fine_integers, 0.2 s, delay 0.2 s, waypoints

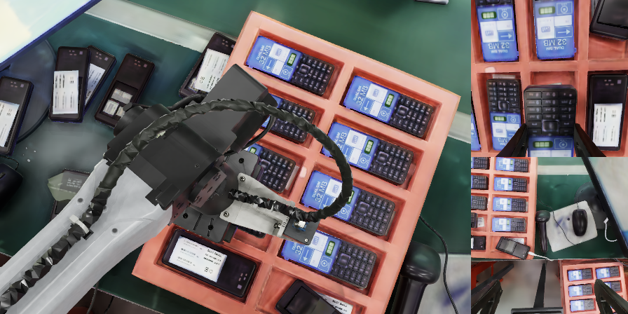R 277 -248 322, 48 -2 -88, -2 -100 1, 93. L 388 14 129, 5 -27 -96, -99 8 -7, 46. Camera 282 -24 815, 23 8 -97, 34 -94 0
27681,-24782,32169,30295,-207,7678,9320,38814,1405,12855,19999,-21936,3537,4602

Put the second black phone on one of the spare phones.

27673,-24774,32172,30298,-205,7676,9320,40353,3027,13855,21540,-20631,3629,3581
